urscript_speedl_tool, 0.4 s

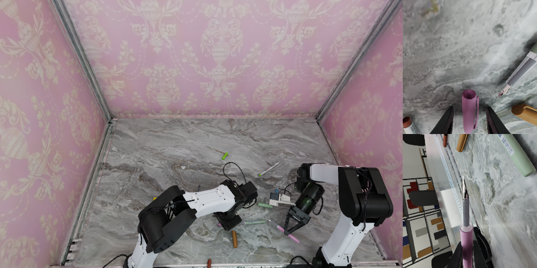R 322 822 228, -57 49 -66, 33 87 37, 10. L 105 878 277, 0 100 0, 55 0 -84, 37. Camera 891, 1 78 63, 100 -2 0

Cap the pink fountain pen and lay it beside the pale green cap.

speedl(in_tool([0.001, 0.002, 0.000, -0.01, 0.00, 0.00]), a=5) # right
rq_move(244) # right
speedl(in_tool([-0.001, 0.001, -0.005, 0.00, -0.01, -0.02]), a=5) # left
rq_move(206) # left
